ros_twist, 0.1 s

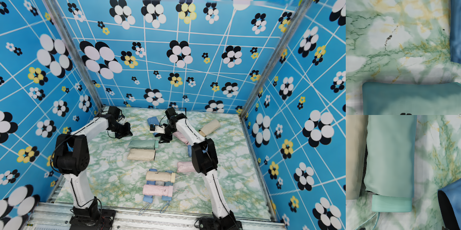R 434 33 78, -2 57 -82, 99 10 5, 62. L 438 223 89, 26 -42 -87, 26 -84 48, 0. Camera -75 -69 874, 67 3 -74, 7 -100 2

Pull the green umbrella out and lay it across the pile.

right_twist: {linear: {x: -0.004, y: 0.017, z: -0.051}, angular: {x: 0.00, y: 0.00, z: 0.00}}
right_gripper: {position: 0.063}
left_twist: {linear: {x: 0.000, y: 0.000, z: 0.000}, angular: {x: 0.00, y: 0.00, z: 0.00}}
left_gripper: {position: 0.000}
